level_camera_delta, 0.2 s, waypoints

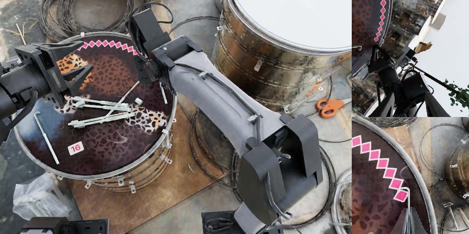R -46 560 368, -14 84 52, 96 -1 26, 6. L -174 392 279, 60 32 73, -15 -86 49, 44. Camera 1038, 1 93 37, 100 -1 0

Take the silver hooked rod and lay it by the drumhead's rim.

R499513501500500500494 L500500500500500500501
